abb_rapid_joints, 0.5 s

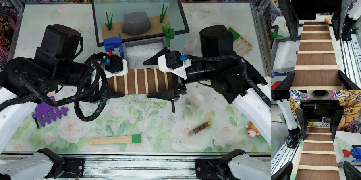R joints 26 76 69 -30 -65 -39, 225 -26 313, -9 96 -26, 99 11 7, 90. L joints -29 75 83 -60 40 44, 219 57 307, 10 -79 -60, -100 -7 -7, 72. Camera -1 3 844, 34 2 -94, 1 -100 -2
T_ROB_R: MoveAbsJ [25.8,76.4,68.8,-30.0,-64.6,-38.7], vmax, fine, tool0;
T_ROB_R: g_MoveTo 89.5;
T_ROB_L: MoveAbsJ [-29.5,74.9,83.5,-59.8,40.0,43.7], vmax, fine, tool0;
T_ROB_L: g_MoveTo 71.8;

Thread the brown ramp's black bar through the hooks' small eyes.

T_ROB_R: MoveAbsJ [25.8,76.4,68.9,-30.0,-64.6,-38.7], vmax, fine, tool0;
T_ROB_R: g_MoveTo 89.7;
T_ROB_L: MoveAbsJ [-29.7,74.6,83.9,-60.5,38.0,42.6], vmax, fine, tool0;
T_ROB_L: g_MoveTo 30.7;
